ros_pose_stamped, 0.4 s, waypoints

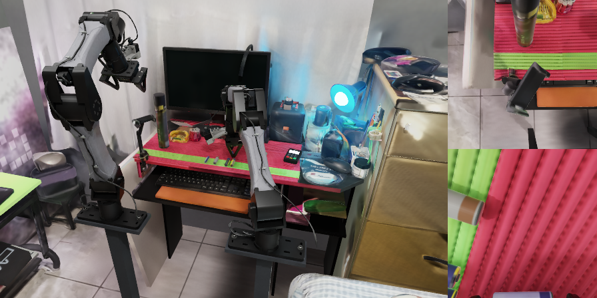R 462 -30 25, 1 2 -100, 93 36 2, 57. L 274 271 327, 50 0 -86, 0 -100 -1, 91. Camera -626 -267 669, 84 21 -50, 24 -97 0
right_pose: {position: {x: 0.4621, y: -0.0302, z: 0.0250}, orientation: {x: -0.563, y: -0.826, z: -0.013, w: 0.000}}
right_gripper: {position: 0.0573}
left_pose: {position: {x: 0.2741, y: 0.2712, z: 0.3274}, orientation: {x: -0.965, y: 0.002, z: -0.261, w: 0.003}}
left_gripper: {position: 0.0912}

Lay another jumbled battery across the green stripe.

right_pose: {position: {x: 0.4643, y: -0.0326, z: 0.0177}, orientation: {x: -0.566, y: -0.824, z: -0.008, w: -0.006}}
right_gripper: {position: 0.0586}
left_pose: {position: {x: 0.2741, y: 0.2712, z: 0.3274}, orientation: {x: -0.965, y: 0.003, z: -0.261, w: 0.003}}
left_gripper: {position: 0.0917}
